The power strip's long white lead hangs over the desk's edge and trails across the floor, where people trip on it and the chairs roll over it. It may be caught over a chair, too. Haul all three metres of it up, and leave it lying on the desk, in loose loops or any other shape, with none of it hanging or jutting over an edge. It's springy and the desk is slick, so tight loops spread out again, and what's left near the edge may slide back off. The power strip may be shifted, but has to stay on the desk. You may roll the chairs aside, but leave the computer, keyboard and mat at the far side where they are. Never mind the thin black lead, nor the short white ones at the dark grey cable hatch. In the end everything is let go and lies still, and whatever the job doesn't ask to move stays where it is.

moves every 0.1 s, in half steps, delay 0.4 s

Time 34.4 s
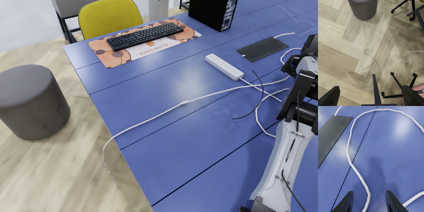C548 R649633417544562565575515435050 L330567289491588546598500519092

R485358481507500496500
R493358490511500494500
R492358488512500494500
R485376481507502496500
R487410480
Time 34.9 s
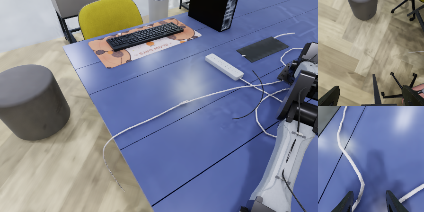C548 R647639414540568562575514435050 L330567289491588546598500519092

R494428488
R494446492
R494456492
R494456492
R494456492
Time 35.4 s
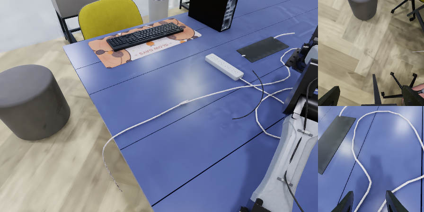C548 R645621412542564564575515436050 L330567289491588546598500519092

R495456496
R496462497
R497480499
hold
R498512501
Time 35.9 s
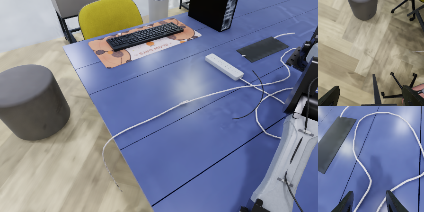C548 R645619412542564564575515436050 L330567289491588546598500519092

R500514500
R500512500
R500512500
R500512500
R502510499
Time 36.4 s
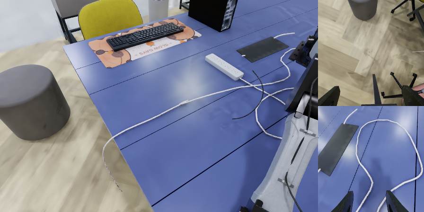C548 R645614411543562566575516436050 L330567289491588546598500519092

R502508499
R501508502
R501506502
R501506502
R494506505499498503500
R470512516498498505500
R434516530498498513500
R391524545496496518500
R337528564495492525500
R298530571494492528500
R272532564492496531500
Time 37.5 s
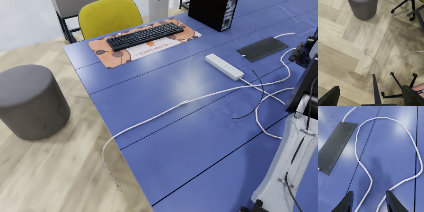C548 R644615411542564564574516435050 L330567289491588546598500519092

R253532549488500533500
R238532533486502534500
R226528514485506532500
R214530488482508530500
R211526463479512524500
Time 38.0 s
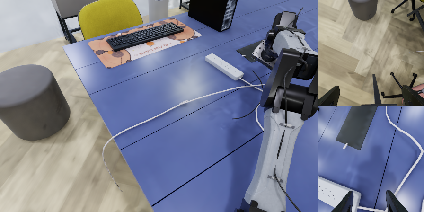C548 R607623421526576560575523438050 L330567289491588546598500519092

R215522436479514520500
R225520413480516513500
R242522386477516508500
R264516366479518502500
R286512357485518497500
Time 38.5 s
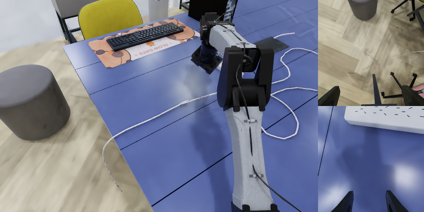C548 R545630417509589544572525436050 L330567289491588546598500519092

R312514345487518493500
R337510339490518489500
R362506339495518487500
R388500349500516487500
R408498361503514485500
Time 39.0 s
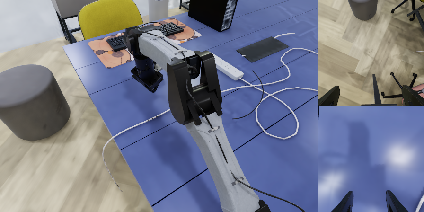C548 R491633388508596526572513431050 L330567289491588546598500519092

R430496374506514486500
R443496394510512488500
R459500413510510488500
R474500437509508491500
R483500464508508494500
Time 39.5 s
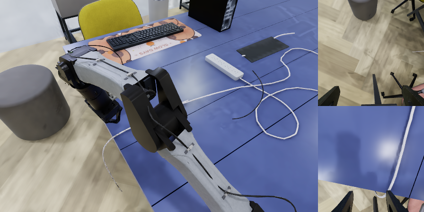C548 R464633352519596519570500429050 L330567289491588546598500519092

R495502487504506495500
R497504499505504497500
R498508501
R498508501
R498508501
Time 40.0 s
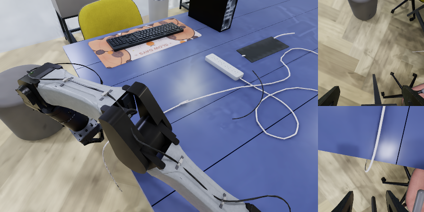C548 R457631336525594521568498427050 L330567289491588546598500519092

R498508501
R497508499
R496508497
R496504497
hold
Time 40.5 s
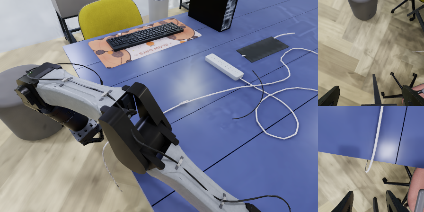C548 R457631336526594522566499425050 L330567289491588546598500519092

hold
hold
hold
R503528510500496500500
R507558517500492500500
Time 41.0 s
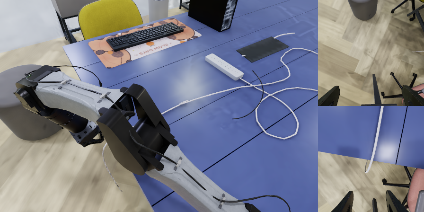C548 R457632336527594522567498426050 L330567289491588546598500519092

R521576514495488496500
R534570514495490494496
R535562520495492496500
R538554525
R533526521498498496492
R529508512497498495495
R520498508498498496492
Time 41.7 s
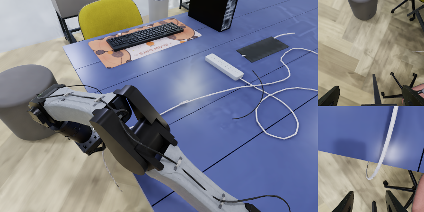C548 R455647337525594524570500429048 L330567289491588546598500519092

R517496507499498498492
R517496507499500498492
R518496504496500497492
R513490507497500499492
R508488507500500500492
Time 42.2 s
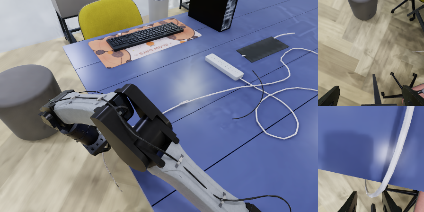C548 R458652339525594524571499429037 L330567289491588546598500519092

R504490503501500502492
R499488498501500502492
R496484500502500504492
R492482502502500504493
R494488501502500504494
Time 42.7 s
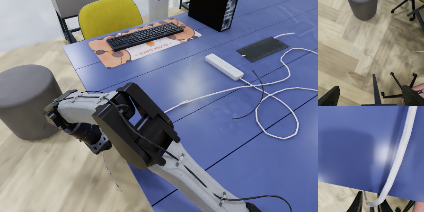C548 R460654340527594523571497430022 L330567289491588546598500519092

R496496500501500502495
R497498499501500502495
hold
hold
hold
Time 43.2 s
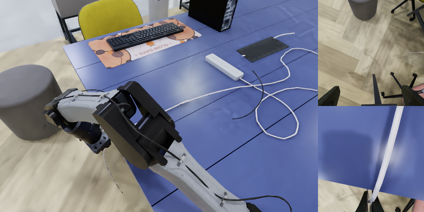C548 R460652340526594523571498430006 L330567289491588546598500519092

R499502498500500500506
R499464498
R500424500
R501390511
R495372525505500509500
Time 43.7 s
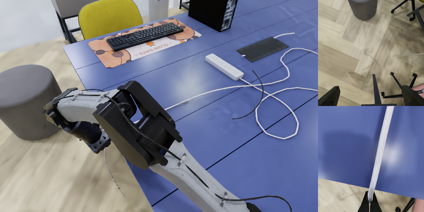C548 R460652340526594524571498430004 L330567289491588546598500519092

R494408523505500509500
R495454521504500507500
R498490510
R500502504
R500502504
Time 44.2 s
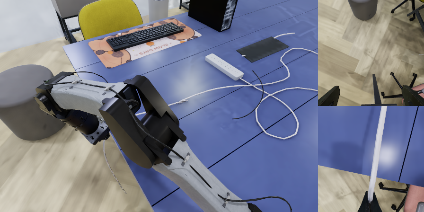C548 R462637340527593523571496430004 L330567289491588546598500519092

R500502504
R498502505
R500504504
R502510504
R503512501
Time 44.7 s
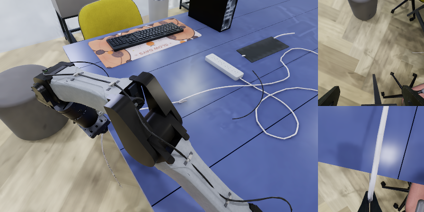C548 R461633341525594524571499430004 L330567289491588546598500519092

R502512499
R502512499
R502512499
R529510512
R557506522502500499500
R578498529
R583468534505498502500
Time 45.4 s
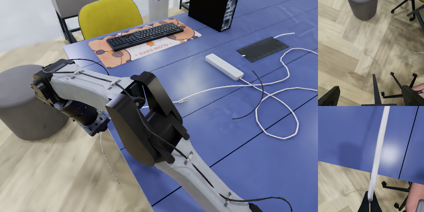C548 R461632342525594524571499430004 L330567289491588546598500519092

R576450537510494506500
R577454536511494503500
R586464536510496497500
R591472536509496495500
R588474535509494495500
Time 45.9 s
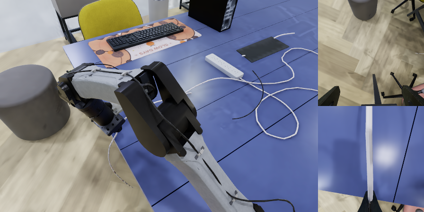C548 R472637346527594522570496429004 L330567289491588546598500519092

R589470537512494496500
R589468537512494496500
R585468533512494496500
R585470533510494497500
R589472533510494497500
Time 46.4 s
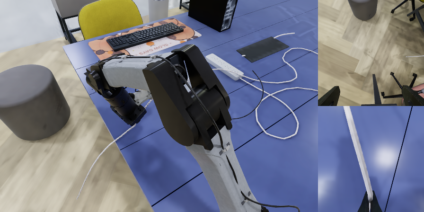C548 R488635354525594523571499429004 L330567289491588546598500519092

R586472532509494495500
R585472530509492495500
R581474530510492497500
R580474528510492497500
R582474527510492497500
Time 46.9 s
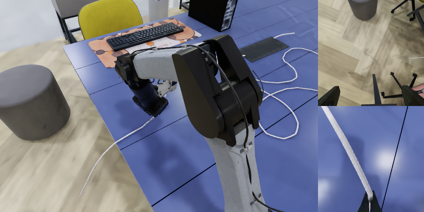C548 R505634361525593526571501430004 L330567289491588546598500519092

R579476527508492498500
R576476524508492498500
R574478525506492499500
R574478525506492499500
R572478526507492501500
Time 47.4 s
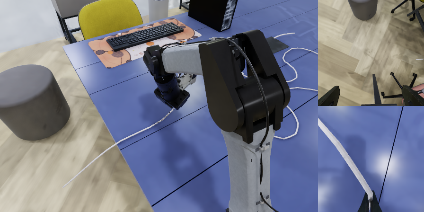C548 R522633369525592530572503430004 L330567289491588546598500519092

R572480526509492500500
R572482526509490500500
R568482523508490498500
R568484523510488497500
R567488526509488495500
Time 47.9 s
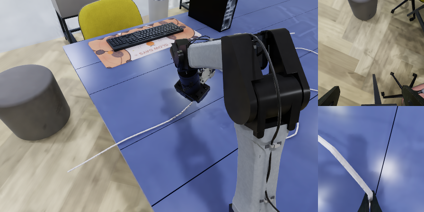C548 R539632377526591532572504431004 L330567289491588546598500519092

R567492524507488496500
R568496523506488495500
R569500529509488495500
R565506529506488495500
R566510531504488495500
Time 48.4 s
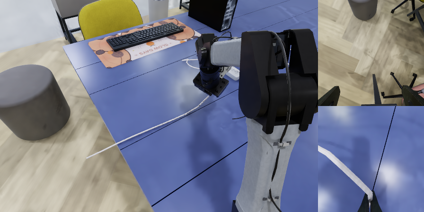C548 R555631384527589538574506433004 L330567289491588546598500519092

R567508537507488496500
R565498543510488497500
R566496545509488495500
R566496545511488494500
R564498546512488496500
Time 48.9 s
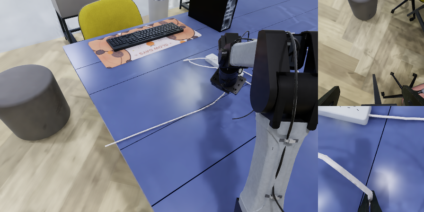C548 R571632389528586542577506436004 L330567289491588546598500519092

R567498542512490496500
R569498545512490496500
R566496545511490494500
R566496545511488494500
R569496545512488496500
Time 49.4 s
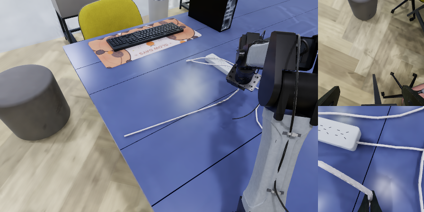C548 R587633396529583547579507439004 L330567289491588546598500519092

R568496544512488496500
R570496545512490496500
R569498545512488496500
R564498546512488496500
R558504538508490498500
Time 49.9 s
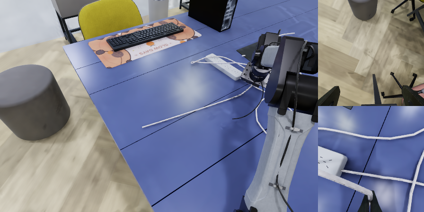C548 R603635404530580552581507442004 L330567289491588546598500519092

R552510534504492500500
R539510527503494501500
R530510523503494501500
R520506517
R517504511
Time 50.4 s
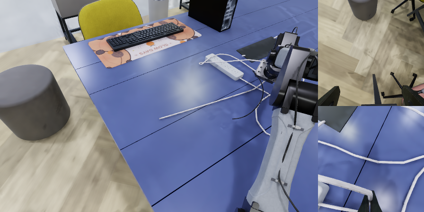C548 R619636411531576557583507445004 L330567289491588546598500519092

R510504506503498501540
R506504503503500501540
R502504504503500501537
R498502505503498501518
R497502506503498501508
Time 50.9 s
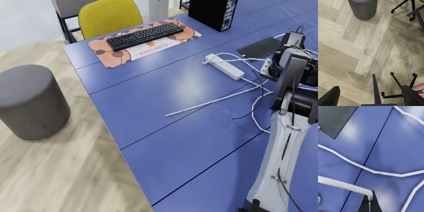C548 R624637415529576558585508447014 L330567289491588546598500519092

R497500506
R497500506
R496500505
R484492477498492496500
R470482450494488492500
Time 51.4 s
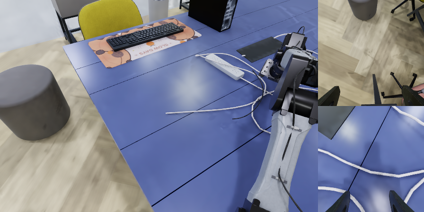C548 R625637414530576558584508447060 L330567289491588546598500519092

R459472429488484490500
R461430433491484491500
R460424428488486495500
R462432432487488498500
R460438428482492505500
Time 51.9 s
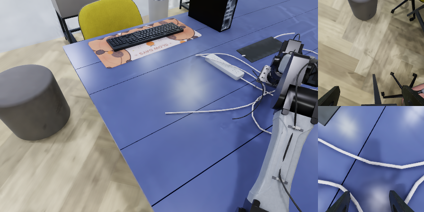C548 R622643410528578556586505449060 L330567289491588546598500519092

R458444423478494509500
R460444428480498508500
R460420426489498506500
R457402421495498503500
R455380417
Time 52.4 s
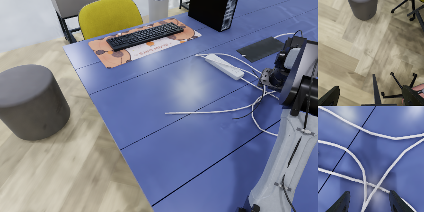C548 R615637395524586546589500455060 L330567289491588546598500519092

R457370421504498498500
R470404446
R482444469
R487482480
R487496480
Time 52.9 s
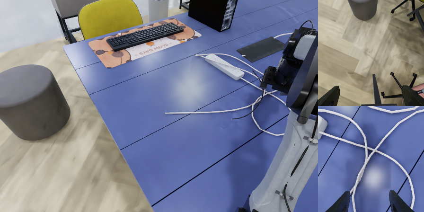C548 R607624380519591536590499455060 L330567289491588546598500519092

R488494481
R488494481
R491486487
R495482494
R496482497
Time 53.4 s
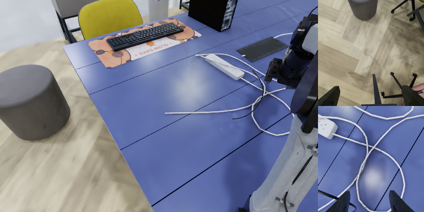C548 R606616376520590539590499456060 L330567289491588546598500519092

R497492499
hold
R497506499
R498504501
R498504501
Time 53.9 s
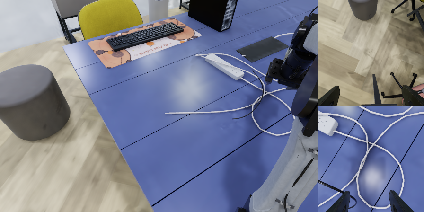C548 R605614375520590538590499456060 L330567289491588546598500519092

hold
hold
hold
hold
hold
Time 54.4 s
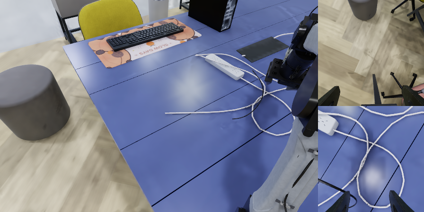C548 R605614374520590538590499456060 L330567289491588546598500519092

hold
hold
hold
hold
hold
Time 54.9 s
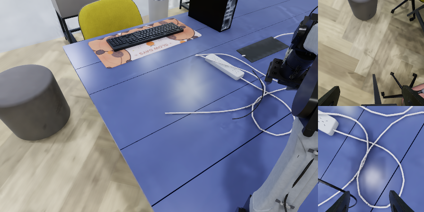C548 R605614374520590538590499456060 L330567289491588546598500519092

hold
hold
hold
hold
hold
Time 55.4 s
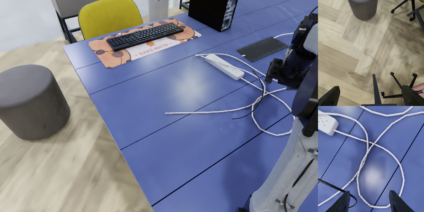C548 R605614374520590538590499456060 L330567289491588546598500519092

done
